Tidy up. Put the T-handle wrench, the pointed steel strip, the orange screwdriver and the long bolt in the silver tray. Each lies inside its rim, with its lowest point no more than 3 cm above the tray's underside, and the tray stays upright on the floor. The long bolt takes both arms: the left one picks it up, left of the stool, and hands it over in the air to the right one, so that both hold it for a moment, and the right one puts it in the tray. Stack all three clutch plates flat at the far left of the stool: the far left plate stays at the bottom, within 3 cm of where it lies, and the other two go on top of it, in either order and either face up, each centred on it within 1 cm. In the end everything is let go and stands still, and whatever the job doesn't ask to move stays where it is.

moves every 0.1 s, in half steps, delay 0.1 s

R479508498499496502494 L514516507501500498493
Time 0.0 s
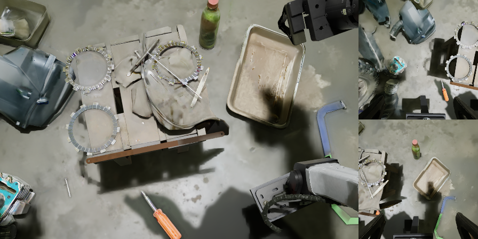C575 R555628329482588544594501535093 L415630271484590540592500539093

R456518497495492504494 L529532518503500495493
R434528494491488503489 L543548525498498489487
R422534493487488501491 L551546532497494486490
R421540495484488499488 L549546534493492485485
R425542497482490498492 L549552534487488484490
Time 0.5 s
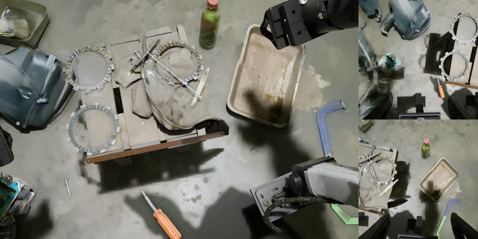C575 R546631328477589540591504542080 L421638273489592537593496537078

R427542496482490495488 L547560534481488485487
R426540495483490493491 L548562533480488486492
R424538494486488493488 L544562528484488489489
R425532497488488492492 L541558526484488491493
R425526497493490493488 L536556522486488493490
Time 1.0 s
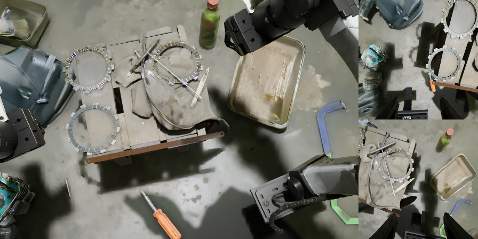C575 R528641326476594525585508552060 L433650280498597525591492540056

R423524498494490491491 L533556523486488495493
R425526497494488491488 L529556518485488497490
R423528498493488488492 L524552514487490498493
R427532496493490488489 L518548512487490498490
R427536496493490488493 L514548507487490501493
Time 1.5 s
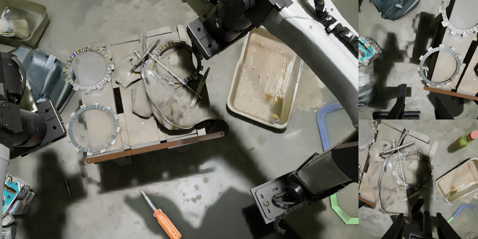C575 R513646325479596517580507560043 L439659284500599517590492543042

R457526495497494491500 L508534503490492500500
R463526497498494489491 L506528499492494502500
R468526497500494490491 L501522498492496502500
R465530498498492489495 L502524497492496502500
R475526497497494491500 L503522495492498502500
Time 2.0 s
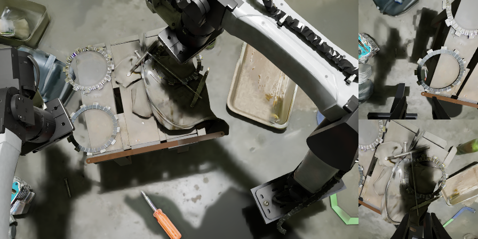C575 R502652324482598513576505565028 L440665286500599513588494547036

R486524500500494490489 L505518493493498500493
R490520500501494491489 L503514495493498500493
R491522499501492491493 L502514494493498500500
R492526497498492492500 L503514492493498500500
R494528498498492492500 L503514492494498501500
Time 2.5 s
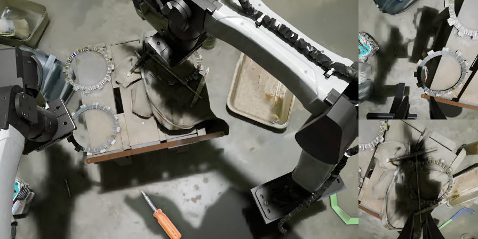C575 R498657324485598512573503568017 L441667286500599511588495547029

R495528497498492489500 L503512492494498501500
R496532495498492489500 L503512492494498501500
R497534493496492488500 L503510492494500501500
R502526494497494491500 L503510492494500501500
R505520493497494491500 L503510492493500500500
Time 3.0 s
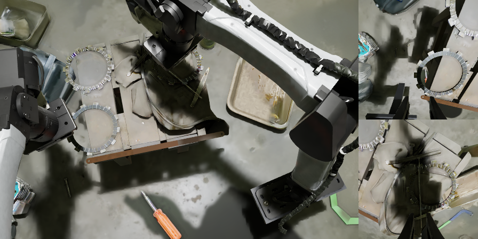C575 R496660324487598511572502570017 L441667286499599511588495548029

R506518492498496492500 L503510492493500500500
R506516492498496492500 L501510491493500500500
R506516492497496491500 L501506491
R506514492498496492500 L501504491
R506512495497496493500 L502502494
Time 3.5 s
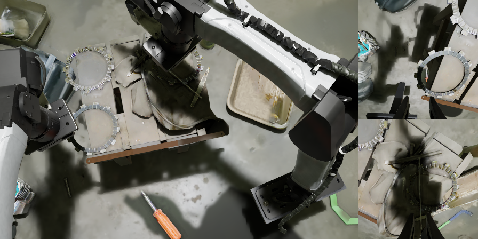C575 R496661324487599512571501570017 L441668286499600509588496548029

R506510495497498493500 L501502496
R507506497
R504504498
hold
hold
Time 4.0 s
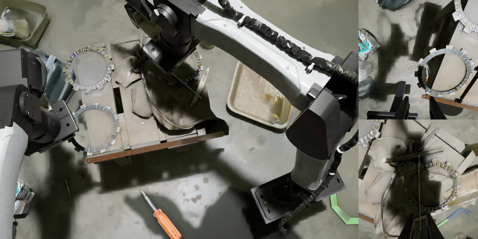C575 R496662324490599511570499571017 L441669285499600508588497548029

hold
hold
hold
hold
hold
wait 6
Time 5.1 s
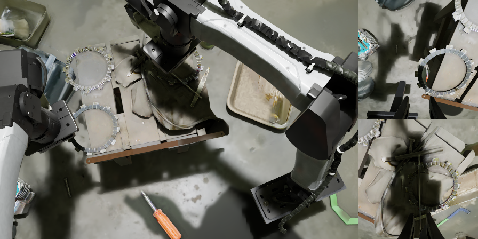C575 R496662324490599511570499571017 L441669285499600508588497548029

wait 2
R497526505 L501524503502498501500
R493546510498498499500 L499544504
R494562513 L497552508
R495550511 L496530517506498502500
R495546511 L496522524509498501500
R496538509 L495520521509498501500
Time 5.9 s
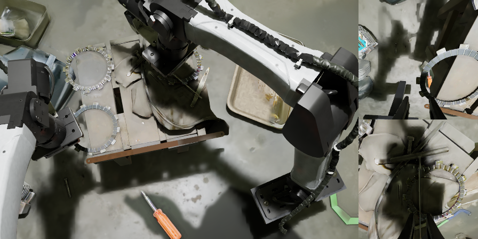C575 R495669325492599509570499572017 L441677284500600505588498548029

R499540509 L496524517506498502500
R499538509 L498522513
R499534509 L497518515
R500532507 L495516514506498502500
R501532506 L497514512
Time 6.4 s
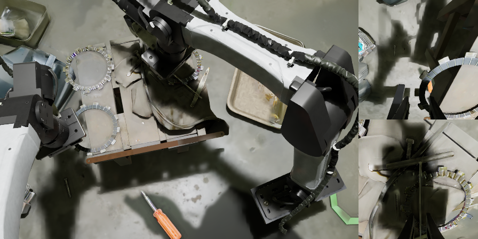C575 R494673325491599510569499572017 L441681285499600506587497548029

R501532506 L497514512
R502530504 L497512512
R505526503 L498506511
R506520502 L498502511
R505516503 L499500509
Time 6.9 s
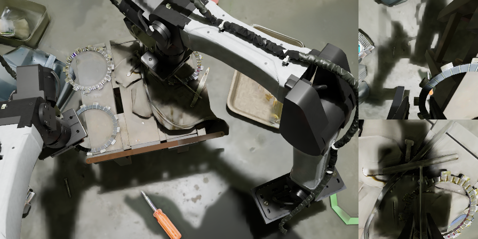C575 R494676326491599510569499572017 L441684286499600507587497549029

R506516502 L497498508
R506516502 L498498506
R506516502 L498498506
R506512499 L498500506
R504508501 L499500504
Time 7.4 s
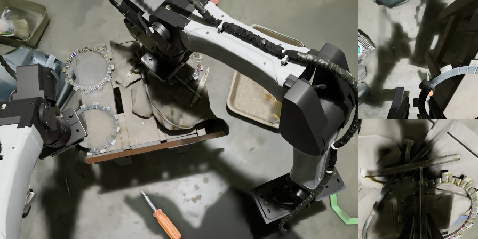C575 R494677326491599510569499572017 L441684286499600508587497549029

R503504499
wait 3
L500504500
L500510500
L500510500
L501506498
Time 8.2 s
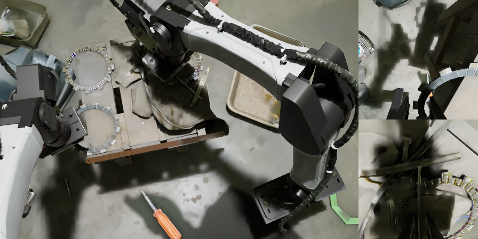C575 R494678326491599510569499572017 L440685287499600509587497549029

hold
hold
R500500500498500499483 L500500500500500500471
R500500500498500499483 L500500500500500500471
R500500500500500500495 L500500500500500500485
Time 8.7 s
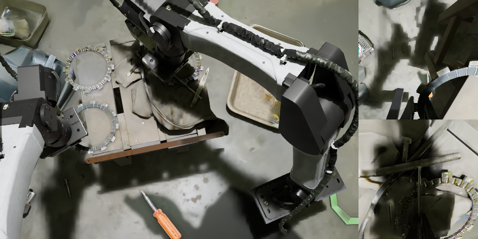C575 R494678326491599510569499572003 L440685287498600509587497549016

L500500500500500500485
L501500498500500500485
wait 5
R500492500 L499492504503500499490
R500484500502500504498 L498484511506500499490
R499470502505500506498 L498468521512500501490
R499456502508500510498 L497454529516502501490
R499440502513500513498 L494436540525502503490
R500422500515500517498 L493420549529502503490
R525426510516504516498 L493426563523500501490
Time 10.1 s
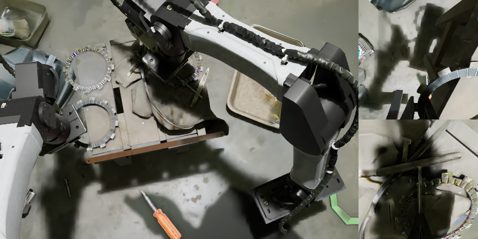C575 R494677326490599511569499572002 L440683289498599512587496549016

R552440519514508512498 L489436580516500501490
R576460528508514506498 L489454587506502499490
R582472529506516502498 L489478583494502498490
R577476529506516502498 L489490573489502498490
R578474524508516503498 L490486568489500498490
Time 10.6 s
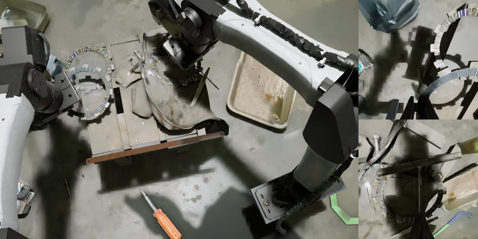C575 R506671331489598515576499565002 L438674305497598519587493549016

R580472525508514503498 L491488562491500499490
R578470527511514502498 L491494559491502499490
R576470528511514502498 L493508546489502498490
R577474526509514501498 L493518539488502497490
R578474527510516500498 L495524525488500497490
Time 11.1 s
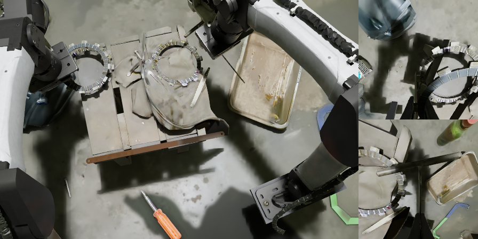C575 R521671336492598516583498556002 L436674318498599515587494549016

R578476527510516500499 L496526519489500498490
R578482527508516498498 L499522509492502497490
R578484527509516497498 L497518508
R577492529509518497499 L497512508
R576498528509518497498 L497510508
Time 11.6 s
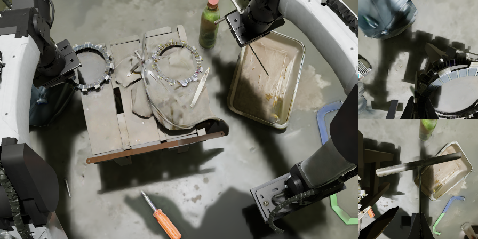C575 R539671343496599516590497543002 L436680322498600508587497550016

R573506531511520498498 L497510508
R572512533511520498498 L498510506
R567522534511522498498 L499508504
R561530535508522498498 L499508504
R554546535508524498498 L499508504
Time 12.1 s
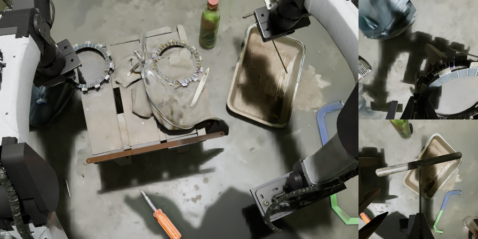C575 R555676348500598518596495528002 L436681322498600509587497550016

R549558534507526497499 L499506504
R540566530508526498498 L501506503
R536564532510526500498
R529566532510526500499
R523568533512528501498 L501496503
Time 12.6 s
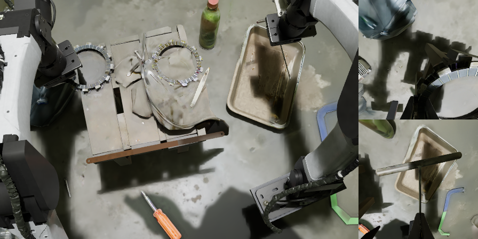C575 R564691350503599515599495514002 L436682322498600508587497549016

R517572531512528501499 L501496503
R514574526512526501498 L501496503
R508572527512526501498 L501496503
R506572526512526501499 L501496503
R505572528512526501498 L501496503
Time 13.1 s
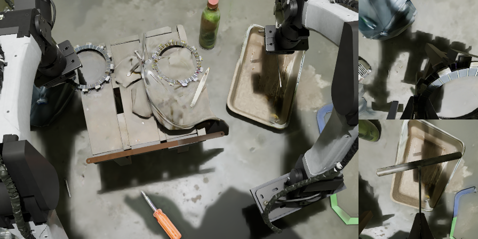C575 R567708352504599514600496499002 L436682322499600508587497549016

R504574527512526501499 L501496503
R503574524512526501499
R503574524513526499499
R503574524513524499499
R502574526513524499499
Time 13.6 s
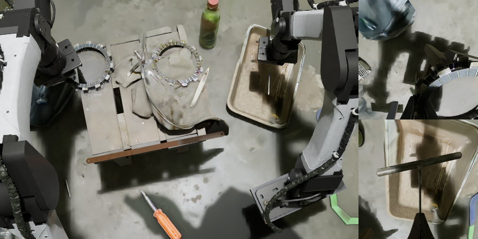C575 R567725352505599513599497486002 L436682323499600509587497549016

R502574526512524501498
R501574523512522501498
R501574523513518499498
R501574523513516499499
R502544526513512499498
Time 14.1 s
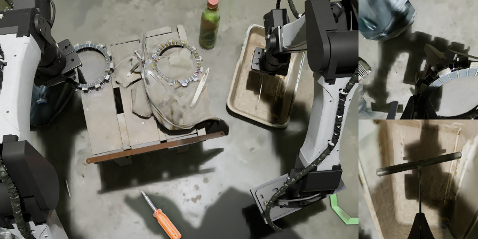C575 R567743352505599513597498475002 L436682323499600509587497549016

R501538527513508499498
R501530534514506497498
R501536534512504496498
R502524526509504497498
R501518523509504497498
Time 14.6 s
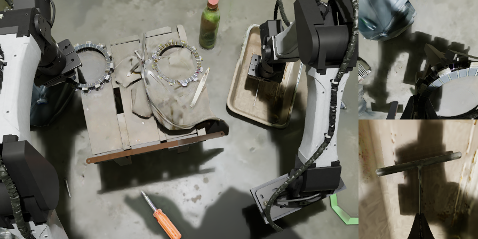C575 R567754353505599514596499472002 L436682323499600509587497549016

R500514524509504497498
R500516524509502497498
R501516520507502497498
R503514517507502497498
R501510520507502497498
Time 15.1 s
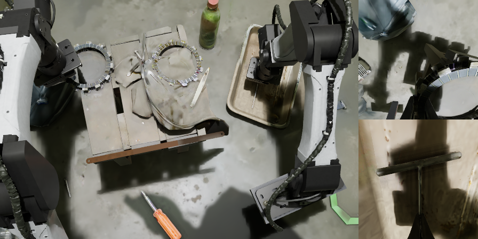C575 R567759353505599515596499471002 L436682323499600509587497549016

R501510520508502496498
R500512517507502497498
R501510513504502498515
R500506507504502498514
R498502506503502499511
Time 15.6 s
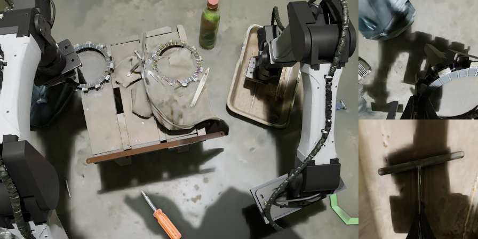C575 R567761354506598517596499471009 L436682323499600509587497549016

R499498509
R499498509
R500498507
R498498506
R498498506
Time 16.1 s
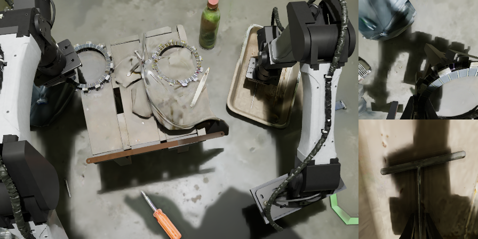C575 R567762355506598517596499471015 L436682323499600509587497549016

R499498504
hold
hold
R499472502499498497500 L500500500497500501515
R500446500499496497500 L500500500497500501515
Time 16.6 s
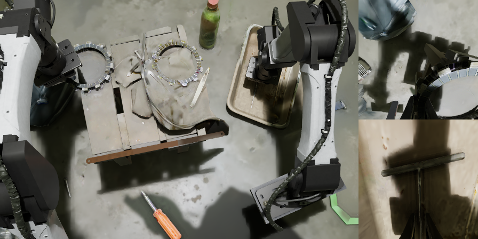C575 R567761355506598518595500470015 L436682323499600509587497549016

R500418500501494496500 L498502499500500500513
R501392503502492497500 L499502494
R501384506503490495500 L499504494
R503414499501490496500 L501500496
R502422489496488495505
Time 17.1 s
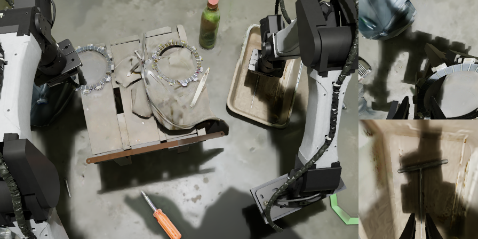C575 R567747357507598521596499472015 L436682323499600508587497549029

R503422478492488494505
R505408475492488494500 L499496502
R503414485495488497500 L499494502
R503412488496488495500 L501488503
R504414481493488495500 L499482502
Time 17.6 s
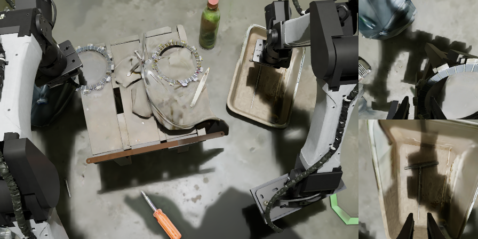C575 R567734357508598520597497476019 L436683322499600507587497549029

R505404479493488495500 L499476502504500501500
R502414487498488496500 L499476502
R502408494498488496500 L501468503509500501500
R502406494498488496500 L501458503511500502500
R501396491496488495500 L499452502512500501500
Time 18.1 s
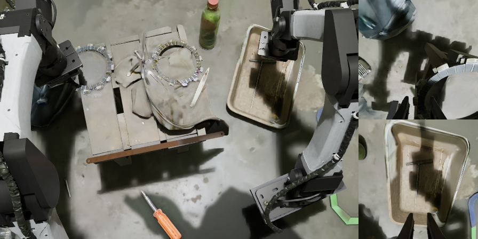C575 R568719355508598519598495481019 L436682322499600508587497549029

R501410491498488496500 L499458502511500502500
R499408487498488496505 L499458502509500501500
R498408479496488495505 L499458502511500502500
R497398476496486495500 L500452500511500502500
R498408482498488496500 L500452500512500501500
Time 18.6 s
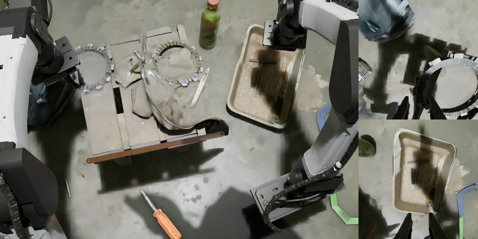C575 R567704355509598518599493486023 L436677323498599512587496548029

R494408477499488497500 L516456499510508500500
R491410467498486496500 L531464497506518499500
R485402458496484495500 L544470496504526498500
R488414468498486496500 L541474497502524497500
R484416460499488497505 L546472497503528495500
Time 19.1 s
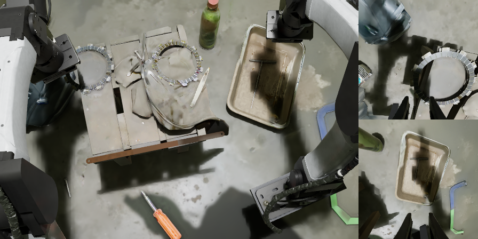C575 R565689352509598519599492493023 L439673322499599516590494543029

R480422448498488496505 L544468496505530496500
R473416438498486496500 L546464497505534496500
R481430453501488498500 L537464499507528497500
R481434450503490499500 L546460500508536496500
R475442441501490498500 L554458499509542494500
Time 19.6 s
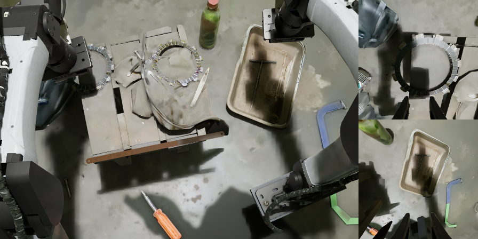C575 R559677345509598520600491501028 L446672322504599514596492527029

R478454451500492500500 L544460499509536494500
R472458442500492500500 L553458497509540494500
R472462435500494500500 L558456496512546493500
R462466421502492501500 L567454498513552492500
R456470412501490503500 L575454496513556492500
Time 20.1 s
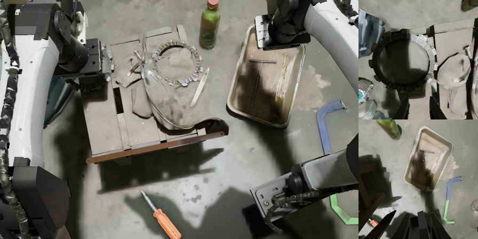C575 R553670338508597522599490507028 L453670321510598514599489507029

R460480410499494504505 L575452496516558491500
R462488411498496503505 L573454497516558491500
R462494411498496503500 L572454494517558490500
R462496414499496504500 L573454497520558489500
R467496414499498504500 L574456495520558489500
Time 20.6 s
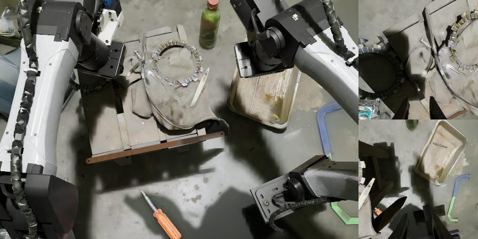C575 R540666321502597523598493517032 L468666321520597514594485470029

R468496415501498506500 L574454495520558489500
R470496416501500506500 L577450497521556488500
R471496415498500506500 L578454495520554489500
R474498417498500506500 L575464493517552490500
R476500418498500506500 L571474493514550490500
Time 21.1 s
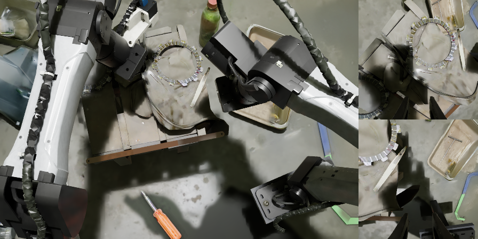C575 R529666305496597524597498525032 L481660320530594515578485440029

R480500416498500506505 L562484494512548489500
R479500418497500508505 L556494497510546490500
R481498419497502508500 L548506497508544491500
R482500420497502508500 L544512499508542491500
R485500419495502507500 L540518498506540492500
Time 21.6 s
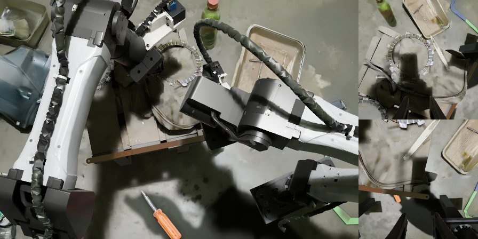C575 R520666288489597521595504532036 L490657319537592515559489420029

R487502420495502507500 L536522500503538492500
R487502423495502507500 L532528503500534493500
R487502423495502507500 L530526502497532493500
R486502425495502507505 L527522499497530493500
R483502425497502505505 L524520497498528492500
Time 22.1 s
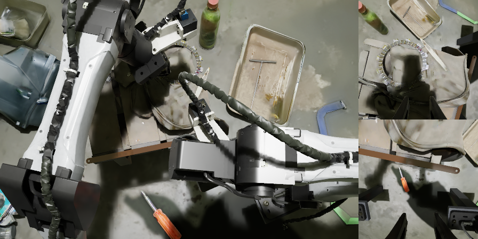C575 R515666271483597517592509538036 L493660319541591510544490411029

R480506426497502505500 L521522495497522493500
R475506427497500508500 L518522495497518493500
R470510431498500511500 L517522497495514494500
R469516432498498511500 L515522496493510495500
R469530440498498511500 L514522497493508495500
